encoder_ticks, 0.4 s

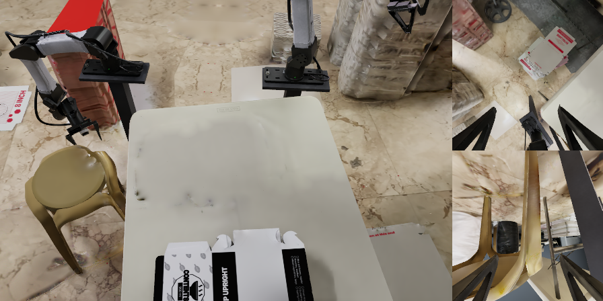R joints -101 195 100 -39 -29 33, 51 -489 380, 59 49 -64, -59 81 7, 92. L joints 70 77 100 -85 8 13, 113 562 1055, 28 40 -87, 82 -57 1, 92. Camera 957 133 1597, -59 -3 -80, -6 100 1
902,4267,3189,1608,1719,2429,92,2847,2925,3184,1082,2137,2197,92

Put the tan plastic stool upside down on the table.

899,4292,3209,1611,1697,2448,92,2847,2925,3184,1082,2137,2197,92
